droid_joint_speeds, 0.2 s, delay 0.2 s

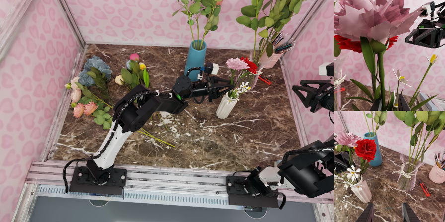R joints -48 80 83 -78 -66 -74, 281 -390 317, 75 54 -38, 58 -82 -2, 36. L joints -45 133 81 73 40 -28, 336 -189 225, 6 -96 27, -97 1 24, 21. Camera -122 28 871, 46 3 -89, 6 -100 0

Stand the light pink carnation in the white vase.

[0.00, 0.00, 0.00, 0.00, 0.00, 0.00, 0.60, 0.04, -0.10, -0.13, 0.05, 0.04, -0.02, 0.76]
